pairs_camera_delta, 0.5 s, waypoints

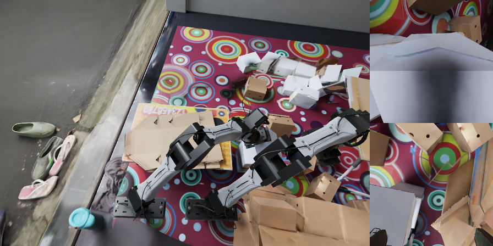R 494 113 758, 13 46 88, 23 85 -48, 92. L 360 87 910, 69 35 64, 73 -38 -57, 70. Camera 1067, 2 -52 -85

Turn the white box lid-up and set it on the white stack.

R: position x=+0 y=+0 z=-1 rotation rx=-0.2 ry=+0.0 rz=+0.1 grip=+1 | L: position x=-7 y=+12 z=+10 rotation rx=-1.3 ry=-1.5 rz=+1.0 grip=-3
